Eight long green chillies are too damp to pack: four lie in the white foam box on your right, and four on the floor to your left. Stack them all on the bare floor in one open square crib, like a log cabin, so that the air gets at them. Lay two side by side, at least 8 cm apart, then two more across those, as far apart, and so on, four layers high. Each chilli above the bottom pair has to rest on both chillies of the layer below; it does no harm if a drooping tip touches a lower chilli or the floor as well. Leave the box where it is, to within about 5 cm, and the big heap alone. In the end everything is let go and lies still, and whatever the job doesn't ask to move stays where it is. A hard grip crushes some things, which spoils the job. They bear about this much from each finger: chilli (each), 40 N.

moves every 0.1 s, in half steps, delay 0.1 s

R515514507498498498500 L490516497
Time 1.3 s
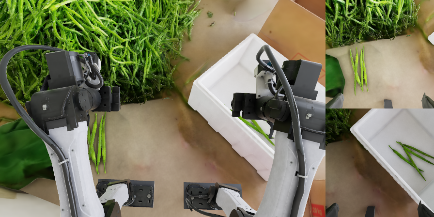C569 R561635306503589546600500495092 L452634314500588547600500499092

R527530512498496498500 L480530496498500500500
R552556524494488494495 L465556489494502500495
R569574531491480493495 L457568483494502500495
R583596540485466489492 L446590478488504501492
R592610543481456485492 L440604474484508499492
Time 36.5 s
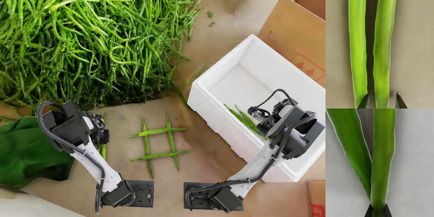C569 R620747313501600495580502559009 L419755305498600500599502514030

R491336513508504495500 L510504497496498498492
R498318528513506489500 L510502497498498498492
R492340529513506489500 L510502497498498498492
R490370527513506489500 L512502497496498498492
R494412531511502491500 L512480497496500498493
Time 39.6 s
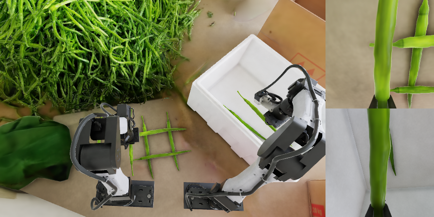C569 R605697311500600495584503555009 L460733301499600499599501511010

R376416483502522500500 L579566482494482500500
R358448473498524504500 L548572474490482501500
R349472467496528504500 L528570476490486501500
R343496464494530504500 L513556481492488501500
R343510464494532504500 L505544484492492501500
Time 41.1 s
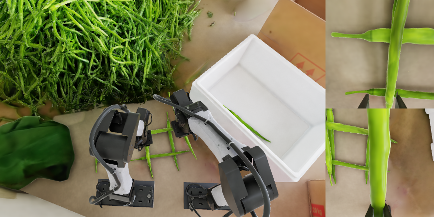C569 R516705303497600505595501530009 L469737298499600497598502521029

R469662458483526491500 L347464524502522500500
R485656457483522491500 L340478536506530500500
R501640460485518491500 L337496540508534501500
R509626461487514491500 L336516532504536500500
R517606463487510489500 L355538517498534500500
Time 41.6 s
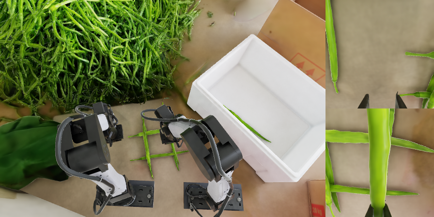C569 R506732302496600504598503520009 L437731303499600500598501520029

R521594462487506489500 L369546516498530500500
R525574464489504491500 L407550511498524500500
R524560468491504491500 L431552511498520500500
R524542468491502491505 L461536509500514500500
R526534466491502491505 L475520508500510502500
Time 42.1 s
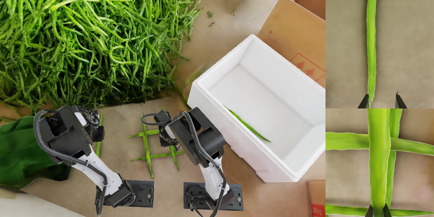C569 R505744301497600502598503517009 L417740305501600498600500509029

R524528470491502493500 L483506507500506502500
R524528470491502493500 L483504507
R526528470491502493500 L483504507
R526528470491502491500 L486506505
R524524472491502493517 L488506501
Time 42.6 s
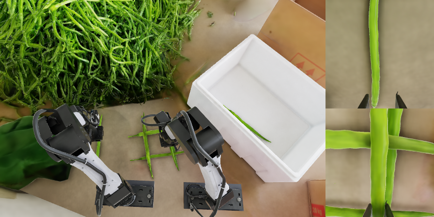C569 R506746300498600501598502517013 L415741306500600498600500506029

R515514483496502494517 L494504498
R508506493498502498508 L496502498
hold
hold
hold
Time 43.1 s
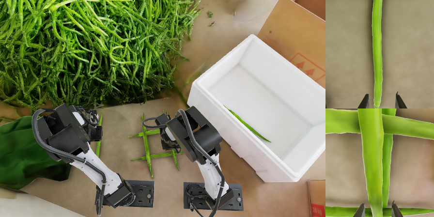C569 R508748296500600498599501517029 L414742306500600498600500505029

R504480502
R506458502
R513420507502498500500
R516384521506496504500
R531356542513492507500
R552346548513486507500
R570346555510480505500
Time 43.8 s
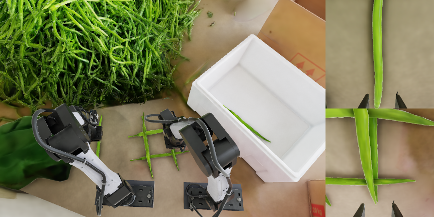C569 R514732294502600493599499516029 L414742306500600498600500505029

R579348564513474507500
R590356573517468507500
R600362571517464507500
R611372568514460505500
R621378567514456505500
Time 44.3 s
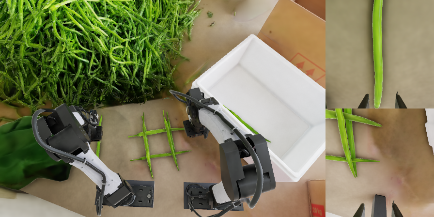C569 R533706302500600492597502524029 L414742306500600498600500505029

R631388566516454503500
R639396564516452501500
R647416561512452501500
R653438557508452499500
R656472550504452500500
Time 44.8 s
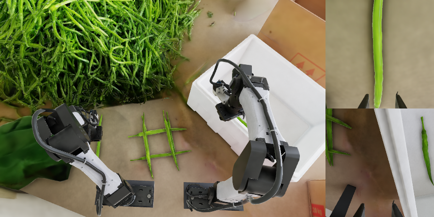C569 R562687315499600497591503540029 L414742306500600498600500505029

R656490548504452500500
R648526543504452498500
R639556536502454498500
R612592524502456498500
R594614519504460498500
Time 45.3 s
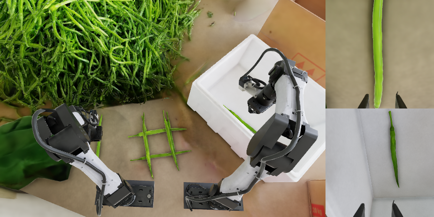C569 R592694323498600497581503559029 L414742306500600498600500505029

R563630505502464500500
R537648489496468502500
R514648477492474505500
R504636474492480505500
R498604476494486504500
